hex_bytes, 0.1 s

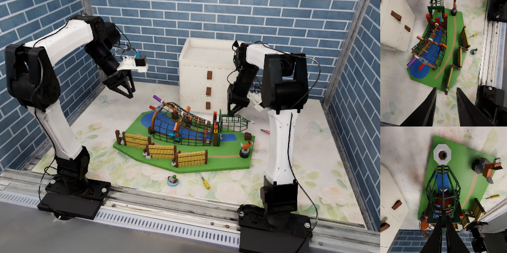R 153 561 807, -25 97 2, -3 1 -100, 7. L -201 455 774, 49 87 -3, -4 -1 -100, 37. Camera 704, 0 62 79, 100 0 0

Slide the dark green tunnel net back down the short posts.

800800800800800800FFF800800800800800800989
